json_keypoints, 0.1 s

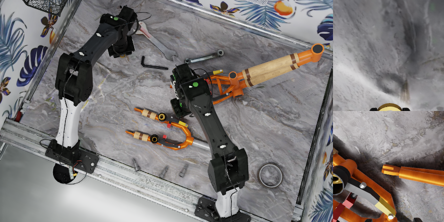R 298 -37 115, -2 7 -100, 68 -73 -7, 40. L 453 283 31, 2 7 -100, 59 -80 -4, 24. Camera 15 -73 1181, 23 8 -97, 35 -94 0
{"right": {"points": [300.7, -45.8, 234.3, 277.9, -15.7, 116.5, 318.4, -59.2, 112.6]}, "left": {"points": [450.5, 274.9, 151.1, 466.1, 265.0, 30.4, 439.8, 300.5, 32.2]}}

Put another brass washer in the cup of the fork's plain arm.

{"right": {"points": [297.5, -42.8, 236.1, 272.6, -11.4, 119.0, 314.2, -54.7, 114.1]}, "left": {"points": [418.0, 248.1, 190.4, 442.6, 235.8, 71.9, 419.1, 268.2, 70.4]}}
